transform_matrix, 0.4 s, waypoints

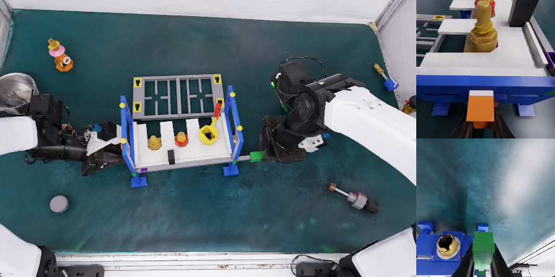R 263 -144 81, -4 27 -96, -99 -14 0, 19. L 279 183 42, 11 -84 -53, -99 -13 -1, 21. Camera -14 21 724, 44 -5 -90, -2 -100 5
right matrix: 0.134 -0.990 -0.037 0.263 -0.951 -0.139 0.275 -0.144 -0.277 -0.002 -0.961 0.081; gripper: 0.019
left matrix: 0.063 -0.992 0.112 0.279 -0.527 -0.128 -0.840 0.183 0.848 -0.006 -0.531 0.042; gripper: 0.021

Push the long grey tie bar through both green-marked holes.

right matrix: 0.137 -0.989 -0.051 0.262 -0.948 -0.146 0.283 -0.135 -0.288 0.010 -0.958 0.077; gripper: 0.000
left matrix: 0.071 -0.992 0.105 0.279 -0.535 -0.127 -0.835 0.184 0.842 0.003 -0.540 0.042; gripper: 0.000
